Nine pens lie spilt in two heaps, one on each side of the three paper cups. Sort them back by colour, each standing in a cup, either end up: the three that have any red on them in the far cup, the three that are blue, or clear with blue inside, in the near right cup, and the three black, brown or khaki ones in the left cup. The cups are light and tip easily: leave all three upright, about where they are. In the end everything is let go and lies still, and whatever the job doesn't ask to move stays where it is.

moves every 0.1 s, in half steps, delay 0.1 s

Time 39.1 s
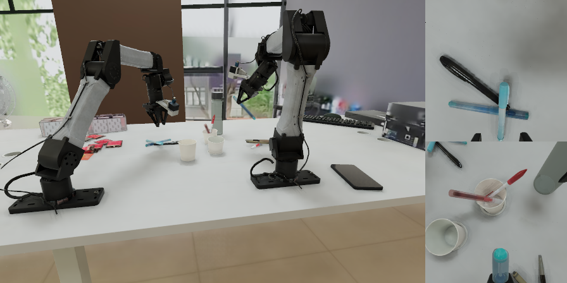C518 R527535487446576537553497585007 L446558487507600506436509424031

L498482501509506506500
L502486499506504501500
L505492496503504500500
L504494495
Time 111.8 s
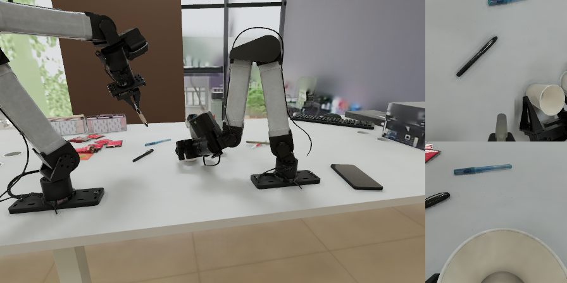C518 R477575455449535578584502554092 L437533440510588547587469539008

R499508498
R499508498
R499508498
R499508498
R493480500494498499500
R486452501493500500500
R486426498489498498500
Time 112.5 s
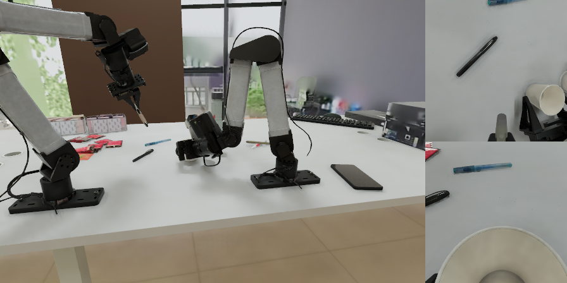C518 R477573455449537578584501554092 L437533440510588547587469539008

R488412497486500498500
R501428494485496484500
R514448495484492472500
R523466497482484463500
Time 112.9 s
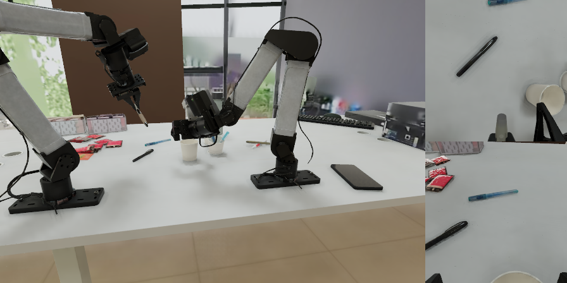C518 R474555455447537576583507555092 L437533440510588547587469539008

R527472499483478461500
R532478503483472458500
R536480505483466455500
R544484509483460455500
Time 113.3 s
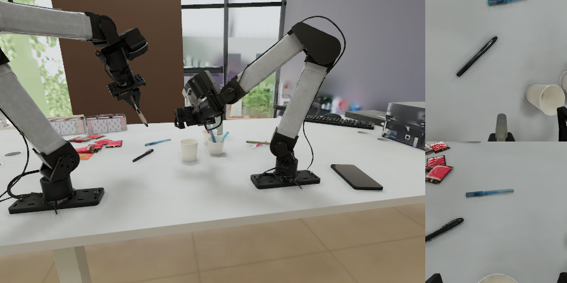C518 R479549458448549569579499561092 L437533440510588547587469539008

R553484510483456455500
R561488511483454458495
R566490510483452458495
R568502511479450459495
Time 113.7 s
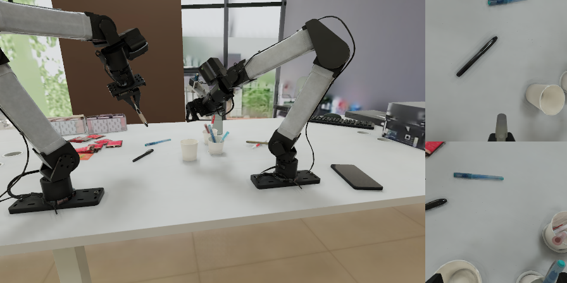C518 R489545466450564559569489571088 L437533440510588547587469539008

R567510509477450460495
R548514496479456469495
R545518493478456471495
R553512497478456471495
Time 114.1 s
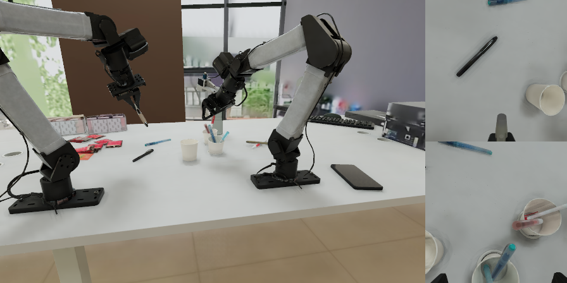C518 R500546471455577546556484582081 L437533440510588547587469539008

R548502501483462478495
R555498506484464479495
R558504504481460479495
R550504502481464482495
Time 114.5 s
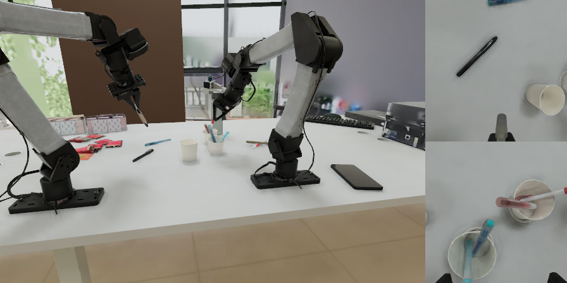C518 R510547477460585535543484589074 L437533440510588547587469539008

R556506505480464480495
R557506502479462479495
R546504498479466483495
R556508500480466480495
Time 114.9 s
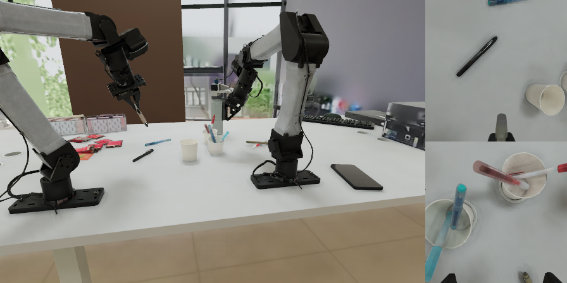C518 R521548484467591525531485594068 L437533440510588547587469539008

R560512497479466479495
R553508497480470480495
R560508502479468476495
R564506504481466472495
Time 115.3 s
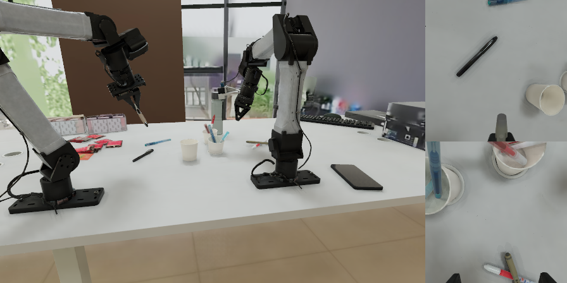C518 R529550487474595516518489598061 L437533440510588547587469539008

R549504498483472478495
R551508494482472476495
R547508489481472475495
R542506493480476477495
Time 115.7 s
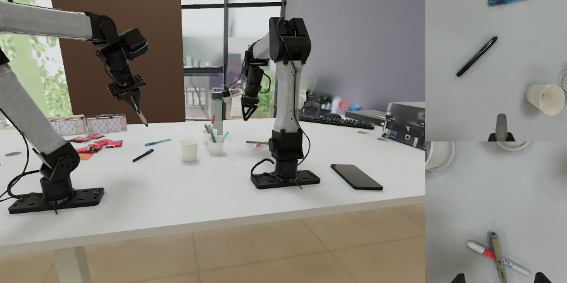C518 R536551492485598510504490599054 L437533440510588547587469539008

R541508491481478479495
R535510486483482481495
R530508487482484483495
R526508485485486487495
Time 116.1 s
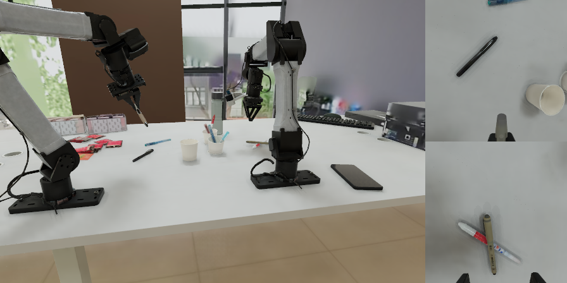C518 R541553495494600506495493600047 L437533440510588547587469539008

R525506486486488488495
R519504483486490491495
R514506482485494494495
R508510481488496497495
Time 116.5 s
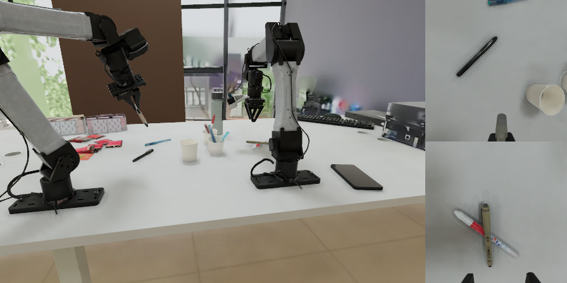C518 R544554496499600505490495599040 L437533440510588547587469539008

R506510478486500498495
R503508478487500500500
R503508478487500500500
R503508478487500500500
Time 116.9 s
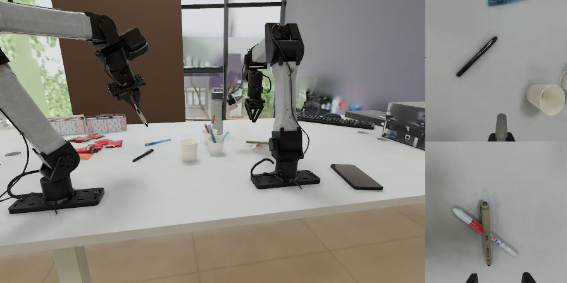C518 R544555496500600505489495599036 L437533440510588547587469539008

R503508478487500500500
R503508478487500500500
R502508476487500500500
R502508476487500500500
R501506479488500501500
R503504480490500500500
R501504482491500502500
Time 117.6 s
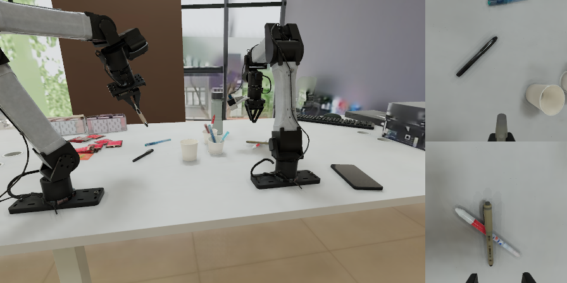C518 R544555496500600503489497599036 L437533440510588547587469539008

R501504482491500502500
R501504482491500502500
R501504482491500502500
R499504483491500502500
R499504483491500502500
R498504484493498500500
R499504486493498500500
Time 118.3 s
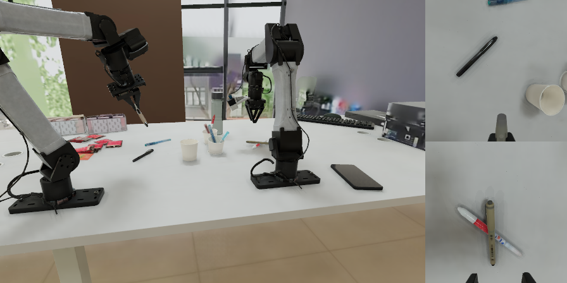C518 R545555495500600502490498599036 L437533440510588547587469539008

R498504487494500502500
R499502488494500502500
R499502488494500502500
R499502488494500502500
R499502488494500502500
R499502488
R497502490
R497502492
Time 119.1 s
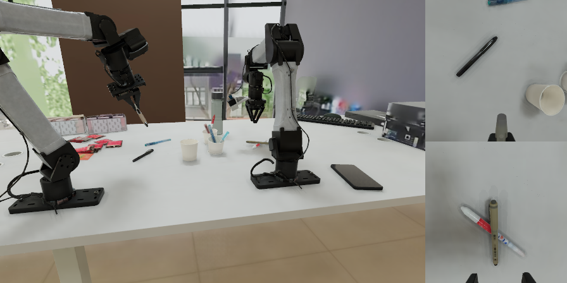C518 R545555494500600501490499599036 L437533440510588547587469539008

R496502495
R496502498
hold
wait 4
R489528506503500500500 L512490513508506504493
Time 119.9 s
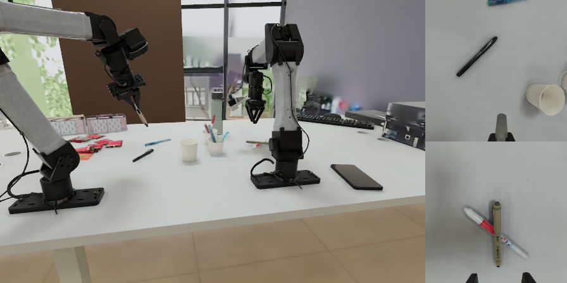C518 R545556493499600500490500599036 L437533440510588547587469539008

R480556510 L525480526516510508493
R481554512506500501500 L525480526516510508493
R479560519508500501500 L530484530520512513493
R480564523514500502500 L533490530520514520493
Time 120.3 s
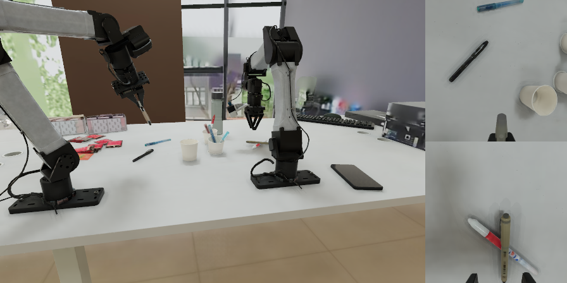C518 R543564492500600496489504599036 L440530443510585552589469533008

R481558522511502502500 L533494527517514519493
R484558522511502502500 L545492536521516524493
R486550528513502500500 L554488544525516526493
R488542524511502502500 L570486552527520529493
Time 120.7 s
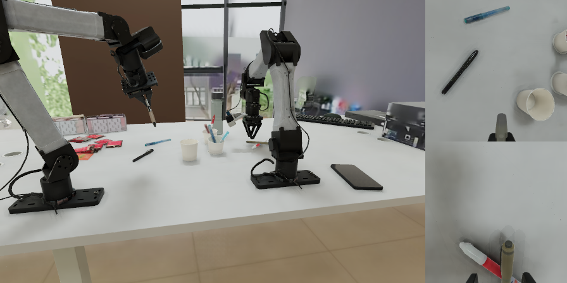C518 R542574491500600497488503599036 L448530446506581558595477522008

R490538523511502502500 L575486556530518530493
R491524522511502502500 L555486546525514523493
R493514518508502501500 L555484546525514523493
R492508516508502501500 L558482549525514523493
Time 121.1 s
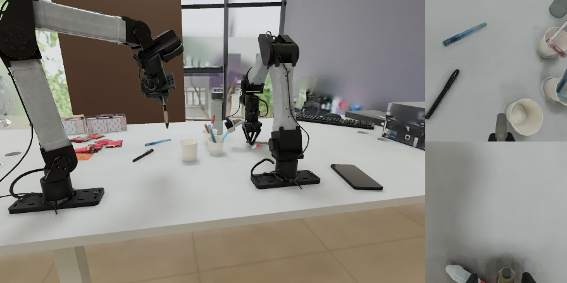C518 R542579492500600498488502599036 L459529452503575566599487510008

R494506515507502500500 L557486545521512521493
R496502508504502499500 L562492546523514523493
R501498504 L565492546522516526493
R501496502502502499500 L559490541523514523493
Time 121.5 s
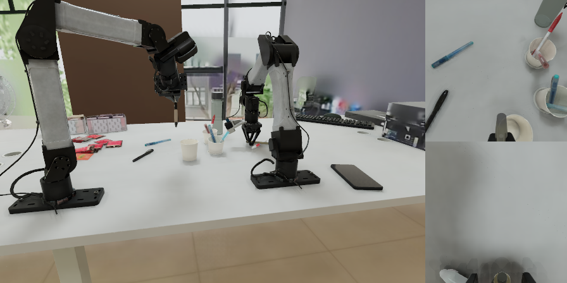C518 R542580493499600499488501599036 L469528458501569573600497501008

L564492544524516525493
R501496502 L567494545526518528493
R500496503 L552492538521514521493
R500496503 L552496536524516525493
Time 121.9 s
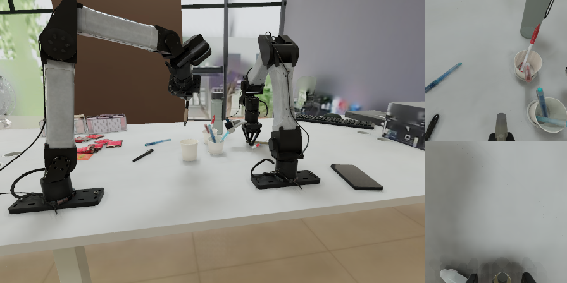C518 R542580493499600499488501599036 L480528464501561579599508492008

R500496503 L552496536525516526493
R501496502 L551514531525518529493
R501496502 L545538526523518530493
R501496502 L527558515517514525493
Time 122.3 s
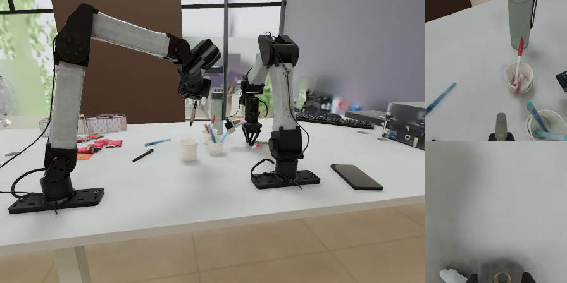C518 R542580492499600499488501599036 L487528468503553585597520485008

R501496502 L510572507512508519493
R501496502 L504582502507502510493
R501496502 L500584497507500502493
R501496502 L499584496
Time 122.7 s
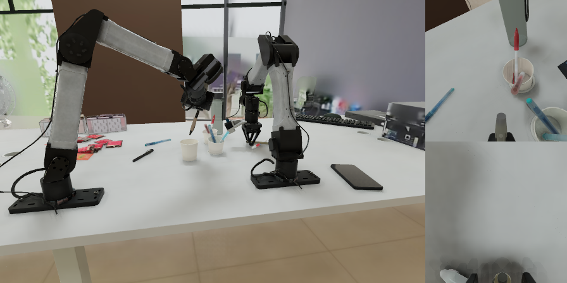C518 R542580492499600499489501599036 L487539467502550586595527482008

R501496502 L498578494
L500558497
L500548497
L499544498
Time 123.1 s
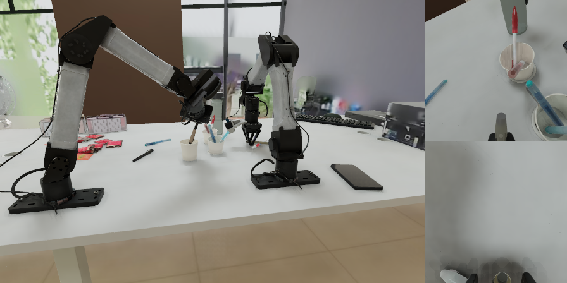C518 R542580492500600499489501599036 L487548466503549587595527482008

L498542497
L495546496
L495542496498498504493
L495540496
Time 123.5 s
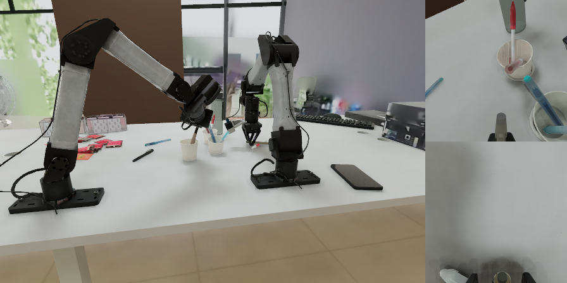C518 R542580493500600499489501599036 L487551466503549587595526482008

L494538495
L492540496
L490540493498500507493
L488542491494502512493
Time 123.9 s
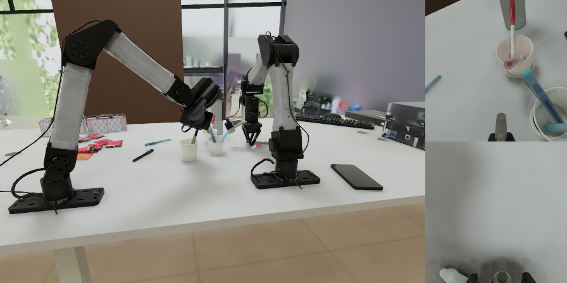C518 R542580493500600499489501599036 L486553466503549587595526482008

L490536493496502511493
L492532493496502511493
L492532493496500511493
L492532493496500511493
L492532493497500510493
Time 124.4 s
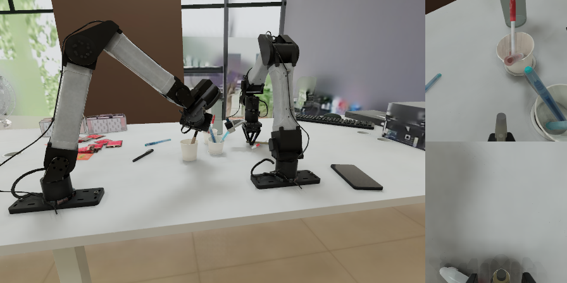C518 R542580493500600500489500599036 L486554465502550587595527482008

L491528494496500508493
L491526494496500508493
L491526494496500508493
L491526494496500508493
L491526494496500508493
L491526494496500508493
L492526496496500508493
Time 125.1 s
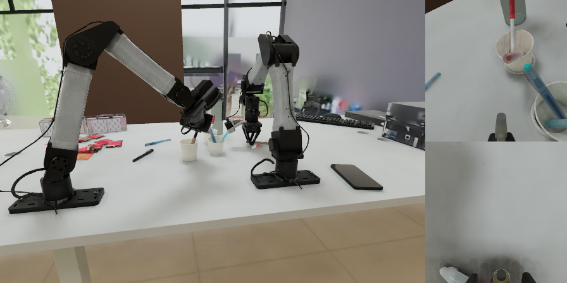C518 R542580493500600500489500599036 L486555465502550587594528482008

L492522496498500507493
L493514498
L496506498
hold
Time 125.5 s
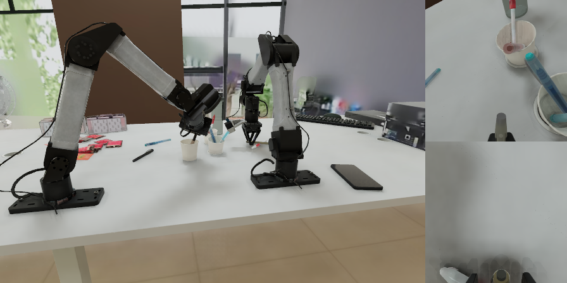C518 R542580493500600500489500599036 L485557465501551586594530481008

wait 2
L500500503503500500493
L501498504506500498493
L502498506
L503498508
L505496506
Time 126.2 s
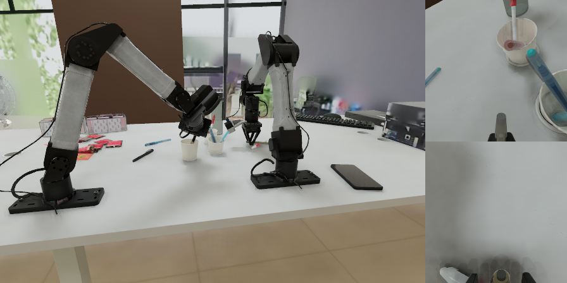C518 R542580493500600500489500599036 L485558465501550586593530481008

L504496505
R500498500 L501496504502498499514
R499494498 L501496504
R500502503 L501496504
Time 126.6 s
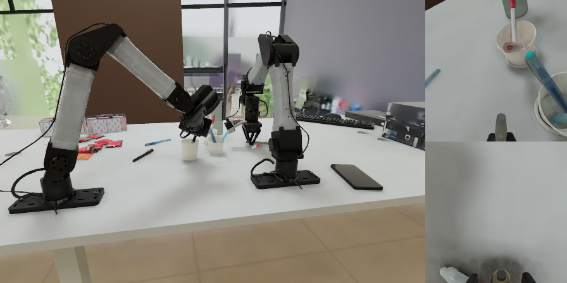C518 R542580493500600500489500599036 L485558465501550587594530482021

R499510506 L501496504503498500493
R499512506501500502465 L501496504503498500505
R500512503498500501465 L501496504502498499508
R500512503498500501486 L502496503502500499519
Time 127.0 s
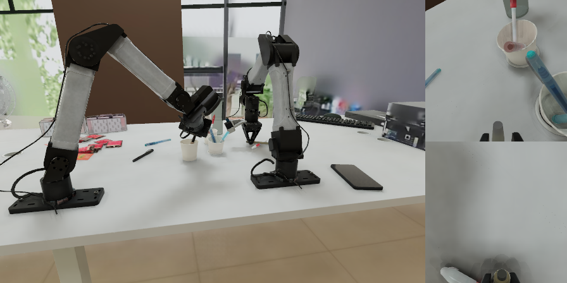C518 R542580493500600500489500599008 L485558465500550587593531482025

R500512503498500501494 L502494503502500499513
R500482507502500503494 L502494503502500499507
R498452511505500504494 L502496503
R498450511505500504494 L502496503
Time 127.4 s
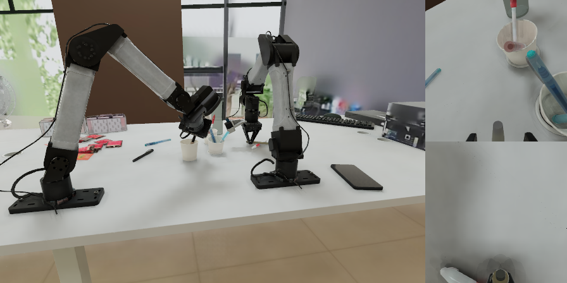C518 R542579492500600499489501599008 L485558465500550587593531482038

R494430512507498510494 L504468492502498493500
R494424505505496514494 L507438480503498490500
R487418492503494523494 L506430468494500489500
R482416486502492529494 L504418462488500487500
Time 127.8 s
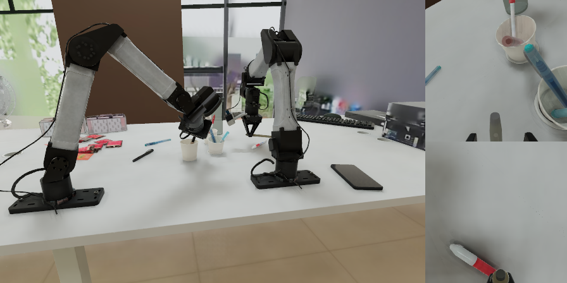C518 R541568493496600503488497599008 L486558462500552586593532480038

R475418477501490534494 L483424478478498487500
R464422469502488539494 L465446487467496490500
R450434455499486538494 L445472494458500497500
R443442445497486540494 L434484500452502499500
